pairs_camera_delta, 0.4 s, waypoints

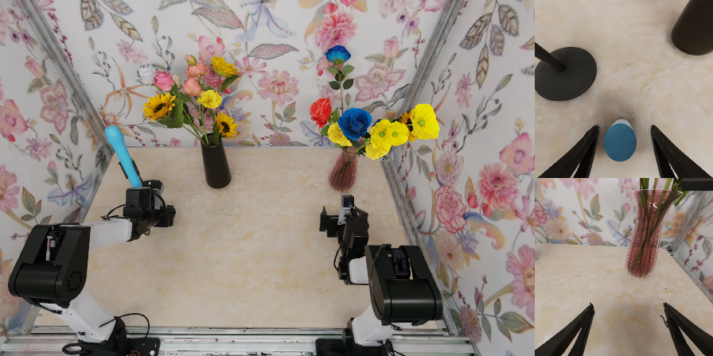R 230 102 927, 1 -56 83, 100 -4 -4, 93. L -354 116 994, 6 -6 100, 100 5 -6, 65. Camera 870, 0 -65 -76

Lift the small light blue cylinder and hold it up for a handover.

L: position x=-2 y=-2 z=+1 rotation rx=+0.6 ry=-0.5 rz=+0.3 grip=+1
